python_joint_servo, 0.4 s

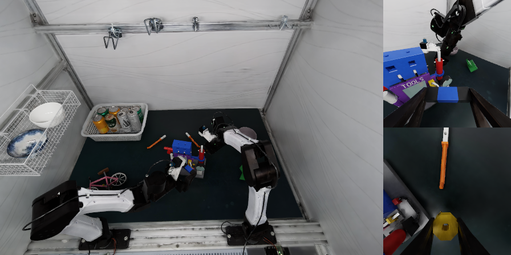R joints 14 111 76 -35 -13 -24, 411 -162 51, 28 30 -91, 65 -76 -5, 38. L joints -64 83 32 37 -15 -7, 229 -46 167, 66 -72 -23, -73 -68 6, 71. Camera -138 -58 879, 65 -1 -76, -2 -100 -1
right.servo_j([0.236, 1.929, 1.332, -0.606, -0.232, -0.411])
right.gripper.move(0.038)
left.servo_j([-1.114, 1.452, 0.559, 0.652, -0.266, -0.115])
left.gripper.move(0.071)

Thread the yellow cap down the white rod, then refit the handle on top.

right.servo_j([0.226, 1.738, 1.595, -1.042, -0.325, -0.654])
right.gripper.move(0.034)
left.servo_j([-1.114, 1.492, 0.530, 0.761, -0.282, -0.091])
left.gripper.move(0.061)
